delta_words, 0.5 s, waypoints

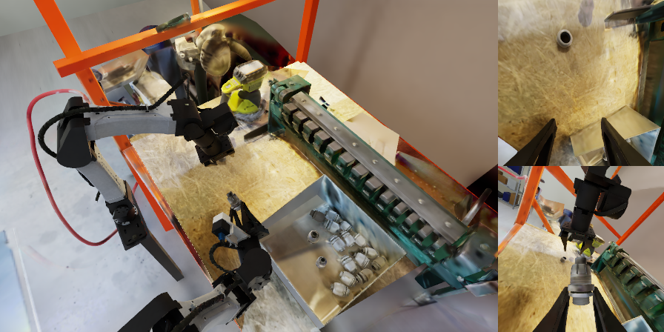R -22 670 316, -26 0 97, 79 -57 21, 31. L -75 723 515, 27 94 20, 89 -33 31, 57. Camera 875, 1 83 56, 100 -1 0

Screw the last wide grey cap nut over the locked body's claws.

R right 0 close 31 L left 14 down 48 away 65 tipnear 8 ccw 5 tipleft 11 open 1
